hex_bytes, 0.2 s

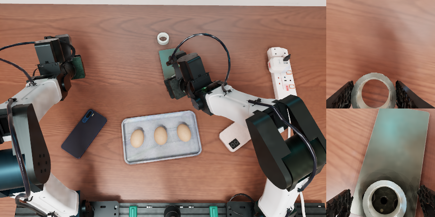R 55 748 363, -30 77 57, 88 0 47, 71. L -297 712 401, -12 73 67, 99 1 16, 43. Camera 785, 1 95 32, 100 -1 0

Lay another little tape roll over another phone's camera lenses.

8F78147997F38658103F27468207007F57E181E9B3
